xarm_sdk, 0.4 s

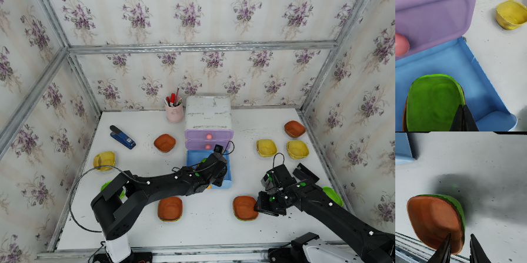R 163 -192 55, 12 35 -93, -12 -93 -36, 26. L 315 -37 88, 61 -35 -72, -44 -89 6, 3. Camera -129 51 877, 64 -2 -77, -3 -100 0
right.set_servo_cartesian([162.8, -192.0, 54.7, -158.8, -3.8, -8.8])
right.set_gripper_position(233)
left.set_servo_cartesian([315.0, -37.2, 87.9, 175.6, -44.2, -23.3])
left.set_gripper_position(24)

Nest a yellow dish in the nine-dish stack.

right.set_servo_cartesian([154.0, -205.5, 75.3, -161.6, -2.4, -7.9])
right.set_gripper_position(241)
left.set_servo_cartesian([315.1, -37.1, 88.0, 175.7, -44.1, -23.4])
left.set_gripper_position(0)
